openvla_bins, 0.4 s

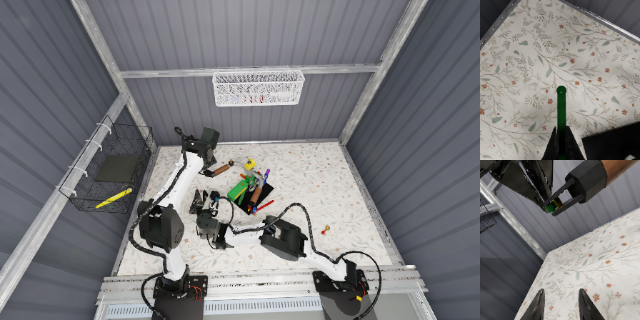R -170 139 862, -25 -77 59, 79 18 58, 33. L -172 18 863, -28 16 95, 84 -44 32, 7. Camera 898, -1 -64 -77

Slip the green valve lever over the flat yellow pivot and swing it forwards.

128 128 128 128 128 128 92 128 128 128 128 128 129 0
